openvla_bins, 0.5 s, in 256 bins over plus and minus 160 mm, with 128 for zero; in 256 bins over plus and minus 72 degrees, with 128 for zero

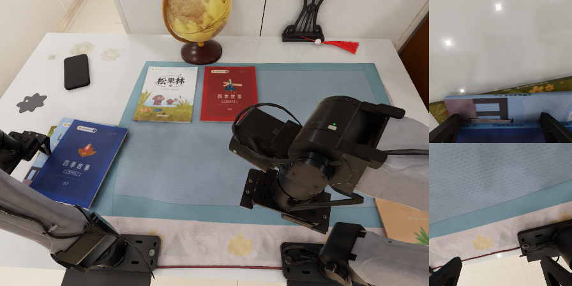R 119 124 435, 3 51 86, 94 27 -19, 92. L -456 65 587, -2 50 87, 24 -84 49, 91. Camera 545, -2 -51 -86

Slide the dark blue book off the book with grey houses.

128 128 128 128 128 128 255 148 134 123 129 125 123 255
